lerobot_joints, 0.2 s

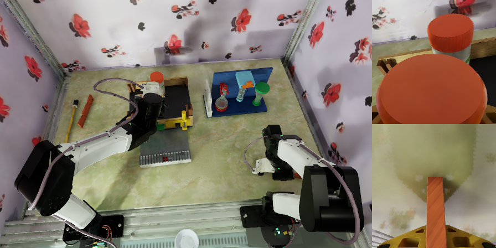R joints -5 72 29 -50 30 -81, 135 -401 22, -10 -50 -86, 97 -22 1, 7. L joints -42 93 57 9 -38 -9, 411 90 183, 93 2 -37, -4 -99 -15, 51. Camera -117 -19 841, 52 -2 -85, -7 -100 -2
{"right_j1.pos": -4.8, "right_j2.pos": 72.1, "right_j3.pos": 28.5, "right_j4.pos": -49.9, "right_j5.pos": 30.1, "right_j6.pos": -80.9, "right_grip.pos": 7, "left_j1.pos": -41.6, "left_j2.pos": 93.4, "left_j3.pos": 57.2, "left_j4.pos": 9.1, "left_j5.pos": -38.0, "left_j6.pos": -8.7, "left_grip.pos": 55}

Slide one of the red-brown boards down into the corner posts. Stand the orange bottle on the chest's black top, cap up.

{"right_j1.pos": -4.8, "right_j2.pos": 72.1, "right_j3.pos": 28.5, "right_j4.pos": -49.9, "right_j5.pos": 30.1, "right_j6.pos": -80.9, "right_grip.pos": 0, "left_j1.pos": -42.8, "left_j2.pos": 101.1, "left_j3.pos": 60.3, "left_j4.pos": 31.0, "left_j5.pos": -44.3, "left_j6.pos": -8.8, "left_grip.pos": 12}
